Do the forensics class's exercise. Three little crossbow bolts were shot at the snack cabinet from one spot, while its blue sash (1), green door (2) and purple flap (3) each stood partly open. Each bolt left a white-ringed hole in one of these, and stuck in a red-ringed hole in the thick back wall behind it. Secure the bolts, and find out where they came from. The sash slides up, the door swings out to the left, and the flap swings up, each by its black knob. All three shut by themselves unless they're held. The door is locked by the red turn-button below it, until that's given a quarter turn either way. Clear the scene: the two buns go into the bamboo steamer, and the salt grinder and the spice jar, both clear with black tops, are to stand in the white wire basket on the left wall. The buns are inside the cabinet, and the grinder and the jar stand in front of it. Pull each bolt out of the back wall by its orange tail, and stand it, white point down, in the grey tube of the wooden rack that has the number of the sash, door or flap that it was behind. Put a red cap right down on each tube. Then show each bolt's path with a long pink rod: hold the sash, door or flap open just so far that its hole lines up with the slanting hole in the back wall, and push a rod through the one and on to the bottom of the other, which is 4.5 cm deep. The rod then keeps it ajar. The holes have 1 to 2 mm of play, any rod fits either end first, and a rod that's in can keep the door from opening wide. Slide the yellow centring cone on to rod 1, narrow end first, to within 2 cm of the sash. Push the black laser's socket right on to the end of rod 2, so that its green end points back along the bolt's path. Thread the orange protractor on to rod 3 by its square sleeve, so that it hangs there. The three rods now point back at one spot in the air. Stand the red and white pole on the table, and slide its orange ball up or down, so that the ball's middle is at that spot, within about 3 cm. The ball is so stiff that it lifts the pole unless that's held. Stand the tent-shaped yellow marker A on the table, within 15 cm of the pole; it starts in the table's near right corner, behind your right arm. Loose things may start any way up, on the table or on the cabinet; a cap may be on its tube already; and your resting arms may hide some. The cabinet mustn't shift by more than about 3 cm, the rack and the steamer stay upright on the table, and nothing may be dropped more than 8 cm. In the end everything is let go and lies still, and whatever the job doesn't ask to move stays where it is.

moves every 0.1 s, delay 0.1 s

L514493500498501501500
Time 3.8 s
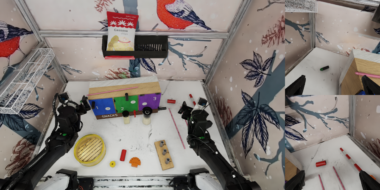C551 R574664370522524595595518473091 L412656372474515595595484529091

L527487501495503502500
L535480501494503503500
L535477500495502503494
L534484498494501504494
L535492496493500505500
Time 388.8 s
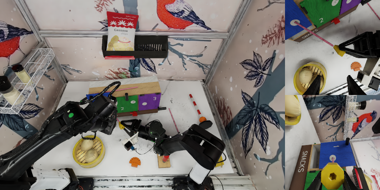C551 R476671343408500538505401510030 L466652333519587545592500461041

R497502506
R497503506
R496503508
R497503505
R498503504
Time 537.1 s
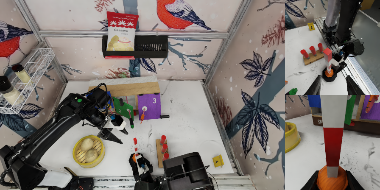C551 R496705312458522588590499544042 L488648312575553460454496411039

L523510498504503501500
L519511498503501500500
L516513498
L514515497
L512512498
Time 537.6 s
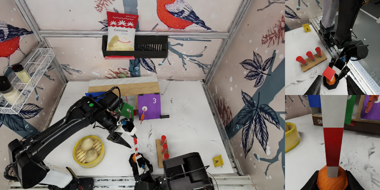C551 R496705312458522588590499544042 L494651309573554458450499413039

L508507500
L505504501
L502503501502498500460
L501503500501499501460
L500503499501499501482
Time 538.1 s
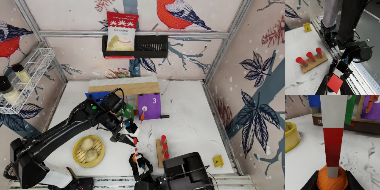C551 R496705312458522588590498544042 L497653310573554459451499413017

L499503498501500501484
L499503498501500501484
L499502498501500501484
L499502498
L499502498
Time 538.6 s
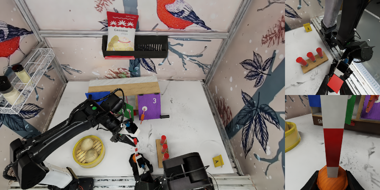C551 R496705312458522588590498544042 L497653310574554459452500412016

R499502499 L499502499
R498505499501500501490 L499502499
R498507499
R499508500
R501509500 L499497500
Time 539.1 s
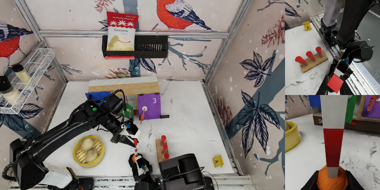C551 R495706312457521588590500544042 L497655309573556460452499412016

R503507500 L500496501
R504506500 L500495501
R505506501 L501494501
R505506501 L501494501
R505506501 L501494501
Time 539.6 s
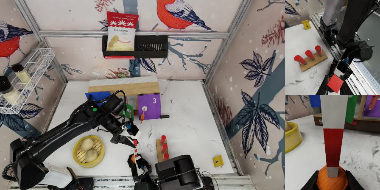C551 R494707312457520588590501544042 L497655309572557460452499412016

R505506501 L501494501
R506505501 L501494500
R505505501 L501494500
R505504501 L501494500
R503504500 L501494500
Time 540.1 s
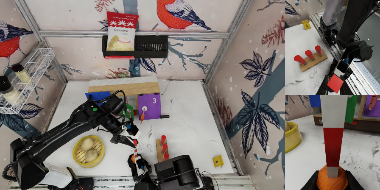C551 R494707312457520588590501544042 L497655309572557460452499412016

R503504500 L501494500
R503504500 L501494500
R503503500 L501494500
R503503500 L501494499
R502504500 L501495499
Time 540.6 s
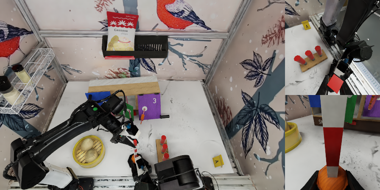C551 R494707312457520588590500544042 L497655309572556459451499413016

R502504500 L501495499
R502504500 L501495499
R502504500 L501495499
R503504500 L501495499
R503504500 L501496499
R503504500 L501496499
R503504500 L501496499
R503504500 L501496499
R503505500 L501496499
R503505500 L501496499
R503505500 L501497499
R503505500 L501497499
R503505500 L501497499
R503505500 L501497499
R503505500 L501497499
R503505500 L501497499
R503505500 L501497499
R503496500 L501497499
R503488500 L501497499
R503481500 L501498499
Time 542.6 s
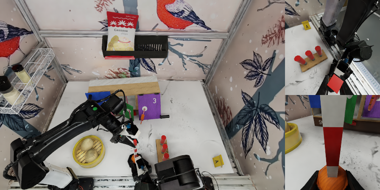C551 R495706312457520588590500544042 L497654309572556459451499413016

R501477500
R499475500 L500507500
R497471500 L501512502
R495467500 L501516503499500504490
R492463500500500504490 L500519503499500506490
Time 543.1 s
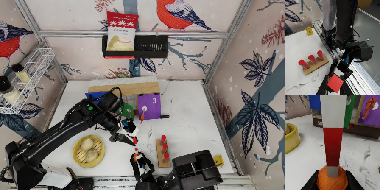C551 R498700312458522588590495544042 L497649309576552460452502412016

R490459500500499505490 L499521502499500507490
R487456499500499506490 L498522502499499508490
R486454499500499507490 L498522501499499508490
R485453498500499507490 L496520501499499508490
R486453498500499506490 L496516500499499507490
